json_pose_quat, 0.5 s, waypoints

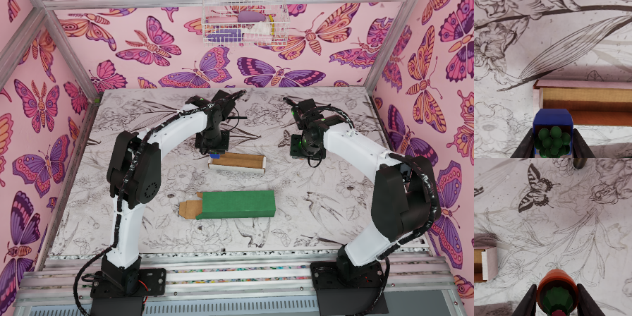R 351 -219 114, 37 -6 -93, -16 -99 0, 35. L 389 63 84, 17 -3 -99, -12 -99 2, 34. Camera -156 9 877, 54 -2 -84, -4 -100 0
{"right": {"position": [0.351, -0.219, 0.114], "rotation": [0.014, 0.978, -0.077, 0.191], "gripper": 0.035}, "left": {"position": [0.389, 0.063, 0.084], "rotation": [0.013, 0.995, -0.057, 0.084], "gripper": 0.034}}

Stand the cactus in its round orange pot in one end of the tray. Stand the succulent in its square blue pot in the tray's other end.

{"right": {"position": [0.350, -0.219, 0.113], "rotation": [0.015, 0.979, -0.076, 0.188], "gripper": 0.025}, "left": {"position": [0.392, 0.054, 0.080], "rotation": [0.009, 0.994, -0.064, 0.094], "gripper": 0.023}}
